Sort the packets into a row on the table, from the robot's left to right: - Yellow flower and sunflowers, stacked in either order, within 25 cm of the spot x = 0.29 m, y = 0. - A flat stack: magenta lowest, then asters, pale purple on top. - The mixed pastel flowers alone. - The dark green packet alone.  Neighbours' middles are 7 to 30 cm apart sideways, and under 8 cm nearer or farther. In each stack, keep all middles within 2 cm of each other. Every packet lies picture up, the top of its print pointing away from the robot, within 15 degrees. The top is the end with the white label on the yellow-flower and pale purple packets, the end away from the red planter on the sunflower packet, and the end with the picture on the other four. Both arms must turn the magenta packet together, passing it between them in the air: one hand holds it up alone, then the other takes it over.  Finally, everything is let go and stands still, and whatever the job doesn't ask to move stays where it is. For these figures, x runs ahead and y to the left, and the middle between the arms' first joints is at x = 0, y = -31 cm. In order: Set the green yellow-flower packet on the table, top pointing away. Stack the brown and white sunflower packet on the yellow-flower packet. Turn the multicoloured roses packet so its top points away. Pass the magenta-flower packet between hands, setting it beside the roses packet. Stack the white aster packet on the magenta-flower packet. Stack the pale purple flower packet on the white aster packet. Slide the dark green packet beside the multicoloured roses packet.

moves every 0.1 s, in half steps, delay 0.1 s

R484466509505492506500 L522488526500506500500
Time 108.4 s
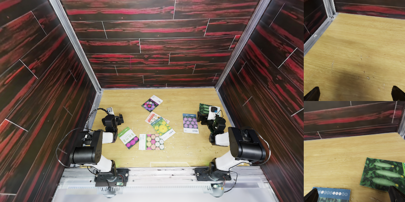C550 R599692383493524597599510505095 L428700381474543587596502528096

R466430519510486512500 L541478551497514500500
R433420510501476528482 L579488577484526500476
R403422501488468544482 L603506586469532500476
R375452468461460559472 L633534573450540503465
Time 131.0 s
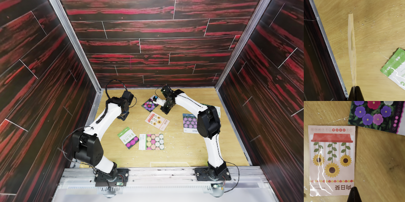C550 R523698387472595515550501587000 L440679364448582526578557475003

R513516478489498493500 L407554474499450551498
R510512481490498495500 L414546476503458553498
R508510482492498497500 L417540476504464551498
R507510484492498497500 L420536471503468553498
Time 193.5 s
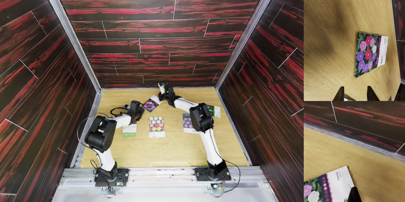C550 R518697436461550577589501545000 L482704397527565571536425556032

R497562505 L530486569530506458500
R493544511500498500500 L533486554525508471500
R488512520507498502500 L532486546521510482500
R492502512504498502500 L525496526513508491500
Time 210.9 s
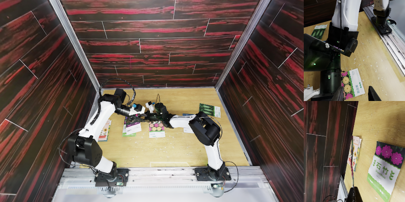C550 R472689368407531519534593512002 L494654346587549489480515403035

R463526518465540511499 L500506503493500501500
R496542520477530507499
R510532521488520505499
R509524513495512504499 L498494501
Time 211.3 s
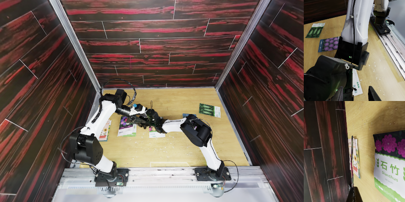C550 R467698366410535526534594492002 L494656346586549487480511403035

R506510513498508504499 L498494501
R503502510501506504499 L500494503
R505504509498506501499 L501494502
R508510506496506498499 L501494502
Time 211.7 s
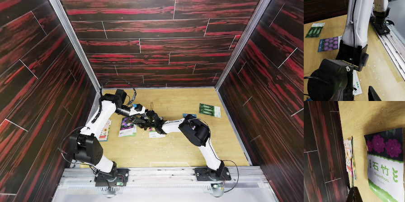C550 R467700366410537526535593490002 L494656346586549487480511403035

R509510508496506498499 L501494502
R509510508497506500499 L501494502
R508506509 L500494503
R506506508 L501496502
R506504508
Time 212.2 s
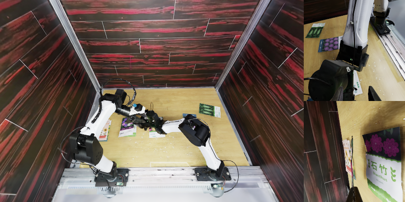C550 R468701366411537525536593489002 L494655346586549488480511403035

R506504508
R508504509
R508504509
R506504508
R504502507
R502496509
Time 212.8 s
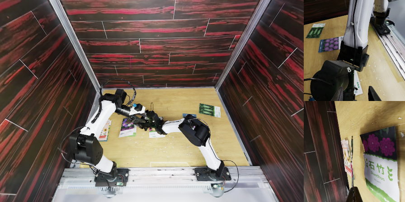C550 R468702366411539526536592488002 L494655346586549488480511403035

R501494510
R499492508
R501492507
R499490514505502506499 L508490512508500501500
R497486518509502511499 L514480522517500501500
R497500521511502509499 L523480536515498505500
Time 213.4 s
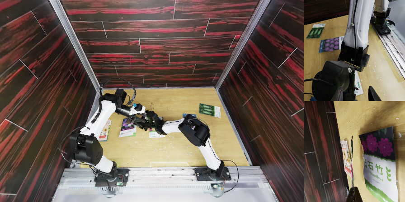C550 R468703366411538526536593488002 L494654347587549489480514403035

R498514523511504507499 L529488546509496508500
R493512522508502501514 L539502561503494513494
R487504522507502496507 L547512576499490517494
R485466523509502495508 L555514582497488518491
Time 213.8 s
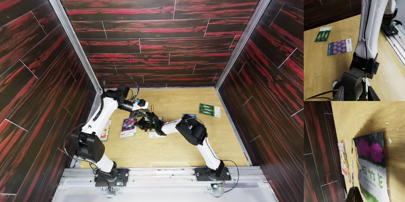C550 R468709367412539526537592487010 L500651355586550491480517404030

R488436523512502495500 L560512586499486517495
R499444517508502491510 L562514584499482517493
R510452512505502485510 L564516584500480516495
R532460504503502485511 L567524582499480514493
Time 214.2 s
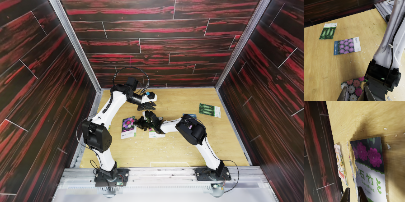C550 R468709368415545526543589486017 L511651366584555494483515403021

R551468501500502487507 L569528581500480513495
R558456497502500493508 L571536576501478510493
R560450493503500497505 L571540574502478509495
R554434496512500495505 L574540571504478507495
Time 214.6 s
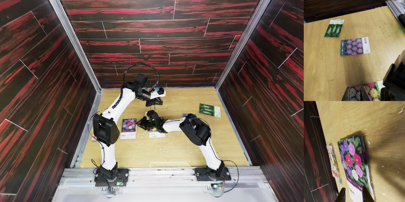C550 R476709367419553526550585482026 L522656376582558498489512401013

R547418497520502493500 L576538574507476505500
R553424491536498477500 L580538571507476502500
R565440487550496463500 L583538569506476500500
R596474486563494438500 L584536568507476499500
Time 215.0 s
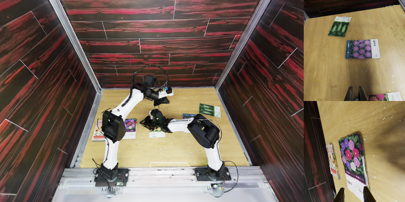C550 R484702366423556532556582491027 L534663383581559503496511401010

R623498487573492419500 L587536565507474496500
R643508486576486404505 L585540559507474496490
R657506490575482394505 L586542558508474494490
R664496492573476388500 L585546556508474491500
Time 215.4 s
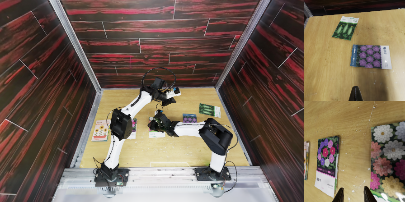C550 R503705361447570547584551518030 L547670388581558508504509400000

R668490488567472385500 L582548553508474491500
R672486482559468378500 L581550549508476488500
R675482480554466375500 L583548545508476488500
R673480478545466372500 L583546542508476485500
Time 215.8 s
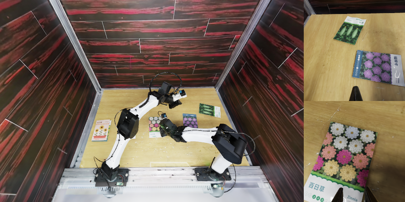C550 R527706358479575563592493539030 L558681392582556513511507401000

R674478475540466371500 L585542538510476484500
R667476473533466369500 L583542532508476482500
R663470472527468369500 L579542527507476481500
R635470482524474387500 L570546524507478484500
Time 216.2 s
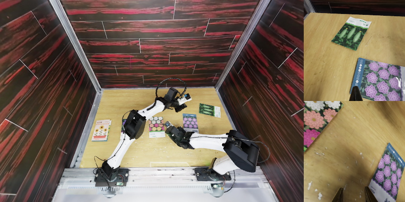C550 R551707352511568573561438549030 L570691392583552518518504402000

R610470493522478405500 L564550522505480485500
R576492503514486430500 L547546521505484490500
R553510510508492451500 L534542521505486493500
R524514513505494475500 L516526525506490495500
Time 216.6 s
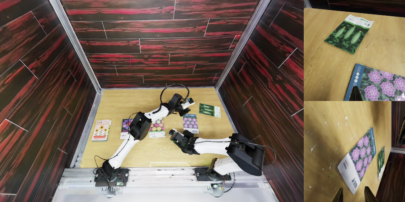C550 R565708350527557578526418551030 L577702391584551519522500402000

R513516512502496487500 L506512529509492495500
R505502506505498493500 L496526520504494502500
R503494500505498493500 L488546508498494507500
R506492498502500493500 L488544508498494507500
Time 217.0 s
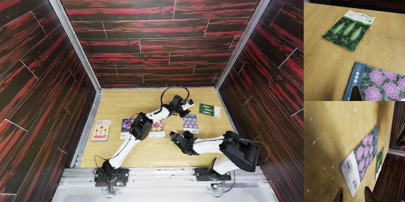C550 R566712351529556578521417552030 L577705392584551519522500403000

R509490498503502495500 L488542508498494507500
R509490498503502495500 L489538509498494507500
R509490498503502495500 L489536509500494506500
R510490499503502495500 L491534511500494506500
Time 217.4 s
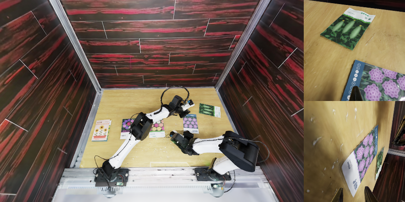C550 R566712350529556578520417552030 L577706391583553518522499403000

R510490499503502495500 L492532512501494504500
R507492499503500495500 L492532512501494504500
R507492499 L492530512501494504500
R507492499 L492530512501494504500
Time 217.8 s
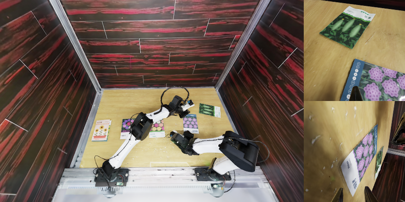C550 R567711350530555578520417552030 L576706391583553518522498403000

R504492499 L492528512503494503500
R504492499 L492528512503494503500
R504492499 L492528512503494503500
R506492500 L493526514503494503500
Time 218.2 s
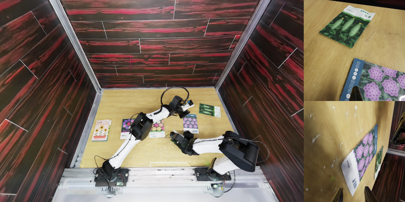C550 R567711350530555578519417552030 L576707391583553518522498403000

R506492500 L493524514503494503500
R504492499 L493524514503494503500
R504492499 L493524514503494503500
R506492500 L493524514503494503500
R506492500 L493524514503494503500
R506492500 L493522514503494503500
R504492499 L495516512
R506492500 L498508510
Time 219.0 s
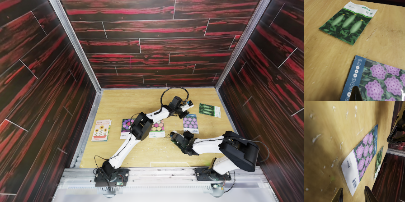C550 R567711350530555578519417552030 L575710392582555518524498403000

R503492500 L501502507
R503492500 L501500507
R503492500 L500500506
R503492500 L500500506
R503492500 L501500504
R503492500 L501500504
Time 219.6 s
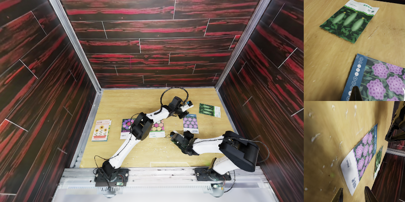C550 R567711350530555578518416552030 L575710392581555519524498403000

R503494500 L502498506
R502494499 L502498506
L501498504
L501498504
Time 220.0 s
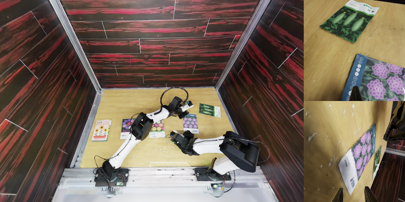C550 R567711350531554578518416551030 L575710392581555519524498403000

L500498506
R498502507501502504500 L510482518509498492500
R498508513504502507500 L518468530515498487500
R495520512501502507500 L518478537517496486500
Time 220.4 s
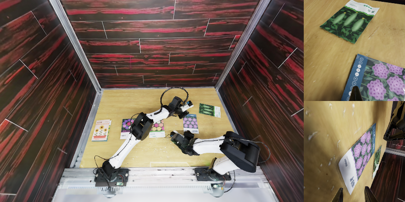C550 R567710351530554579518416551030 L576710393582554520524499403000

R495534510498500507500 L518488540517496489500
R498544504493500504500 L505520525509496495500
R500548500490498503500 L495550512503496503500
R499544498487496503500 L487558500497496508500
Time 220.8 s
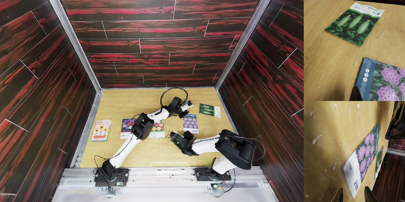C550 R567715351531555578518416551030 L577714396583552522525501403000

R499538498485494505500 L482562494493496511500
R500532503485494505500 L485548495495498510500
R504534505484494503500 L486536493495498510500
R506534510484496503500 L486536493495498510500
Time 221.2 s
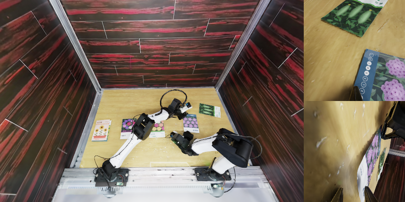C550 R568716352529555578519417552030 L576718395582553521525500403000

R507532515486496502500 L488536492494498508500
R499520533490494503500 L488536492494498508500
R489508552495494507500 L487536490494498508500
R490504556498494507500 L485536492494498508500
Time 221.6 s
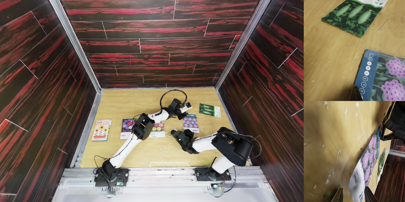C550 R569716357529555578520417552030 L576718395582553522525500403000

R491498560501494507500 L485536492493498511500
R491492557505494506500 L487536490492498512500
R491484557509496508500 L487536490492498512500
R486460554518498511500 L494482500498498504500
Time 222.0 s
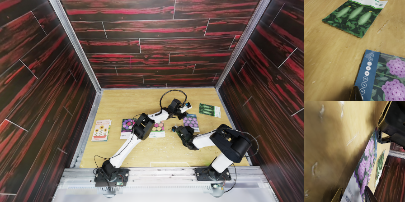C550 R571715363530555578520417551030 L576718396583552522525500403000

R482436552526500515500 L503428510506498498500
R485432541520500512496 L503406510507498496500
R490430532515500508500 L503382510510498494500
R494428526508500506488 L494368505510500494500
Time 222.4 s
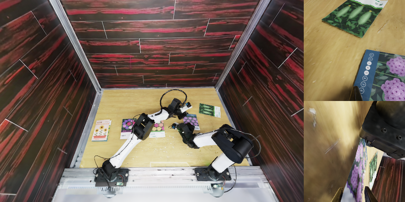C550 R571708368528550582523414545029 L576717395582554521525499403000

R497432521503498503489 L484358500509500495500
R501434520501498502483 L473342496510500494500
R504434520500496500488 L462340490509500495500
R505444515502498499492 L456342480508500494500
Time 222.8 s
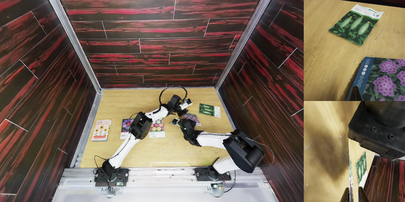C550 R571698370529548583523412542007 L572703395582553522526500403000

R502450511503498497500 L455344472506502495500
R499474493502498496495 L453346461506502495500
R499490477502498493500 L455350454506504495500
R497482471506500492500 L460372453505504496500
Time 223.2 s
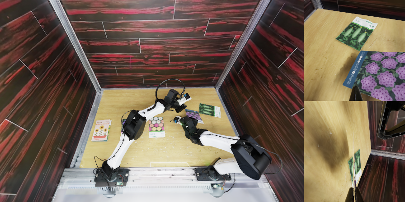C550 R573693369530546583520411542004 L565685392582553523527501404000

R495476470510500494500 L468394459503504497500
R499474477512502495497 L477426470
R503476485511504498497 L483454477
R505498493503504497497 L490492485497504503500
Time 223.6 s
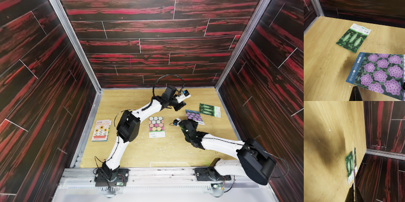C550 R572690365530542586516409539004 L562676388582552523526501403000

R503518497496502495497 L494516490495504504500
R501520502 L496506493
R498518501 L498502494
R498512501 L499502493
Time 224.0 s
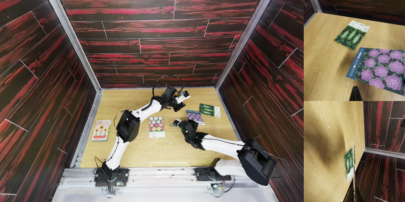C550 R572691364532541585513409539004 L561678387582554521526500403000

R497508503 L499502493
R497508503 L500502494
R497508503 L499504493
R497506503 L499502493
R497508503 L500502494
R497506503 L500502494
R497504503 L500500494
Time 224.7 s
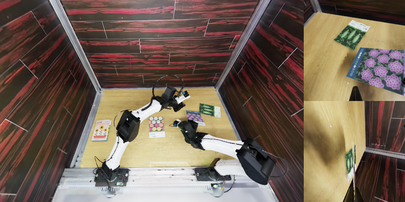C550 R572691364533542585513409540004 L561678387581554521526500403000

R497504503 L500500494
R497504503 L500500494
R497504503 L500500494
R497504503 L500500494
R497504503 L499500496
R497504503 L499500496
hold
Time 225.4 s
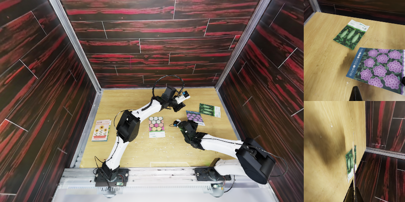C550 R572692364533542585513409540004 L561678387582554520525500403000

hold
R497498503
R497498503
R497498503
R497498503
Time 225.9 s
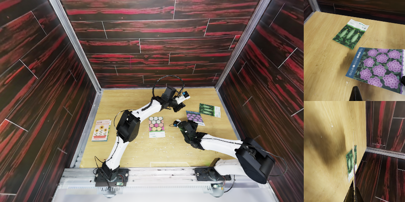C550 R572692364533542584513409540004 L561679387581554520524499403000

R497498503 L500496500
L500496500
R487490522506494508497 L493448511515502490514
R475482542509488513497 L486400520530506480506
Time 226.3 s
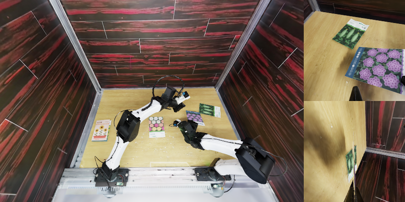C550 R572691364532542585514409539004 L561679386581554520524499403003

R447448577520468517497 L459366538555512472516
R425416606531452518497 L436330552575518465510
R408380621546432514497 L409302554599522462526
R398354627557418509497 L398290550616526464518
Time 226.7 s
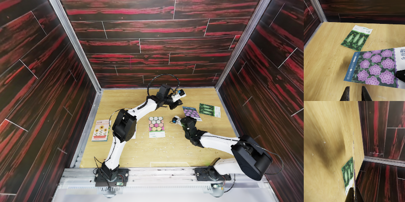C550 R566687376516537591516408534004 L551669394587542526520519404026

R401342609564408501497 L387296528629528469520
R404336590569402494497 L387302510637528475511
R413346558566404488497 L392324487633524483506
R422358535564410485497 L401336474629520487500
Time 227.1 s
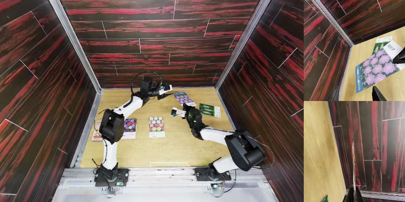C550 R559673391485517597510402519004 L534650401593518532516560421045

R435388511551426486497 L430366465606516491500
R448414497541442486497 L452390462584514494500
R457470484519462489497 L482450476546510498500
R467516480501476492497 L498500491517508501500
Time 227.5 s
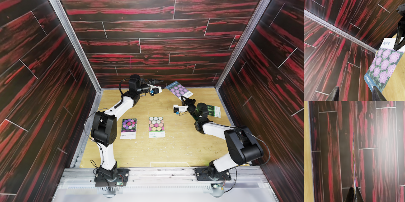C550 R552660394454499589502400500004 L522636399596500529513589457045

R479522484496486493497 L502510499
R488520489496492493497 L503506503
R492512494498494494497 L501506504
R493508495499494496497 L500502506
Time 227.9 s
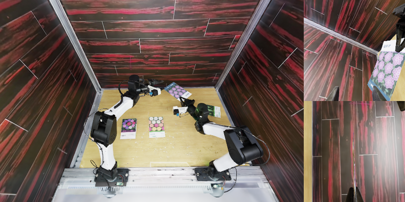C550 R551662393451501587501400502004 L522637398597501526511590458045

R493508495499494496497 L500500506
R493508495499494496497 L500500506
R493508495499496496497 L500500506
R495508497499496496497 L500500506
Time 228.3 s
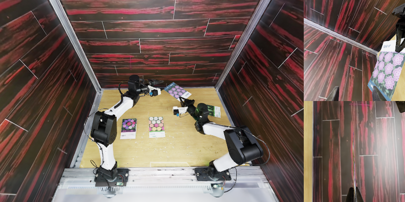C550 R551662393450501587501400502004 L522637398597501526511590458045

R495508497 L500500506
R495508497499496496497 L500500506
R495508497499496496497 L500500506
R495508497499496496497 L498500504
R495508497499496496497 L500498503
R495506497 L500496503
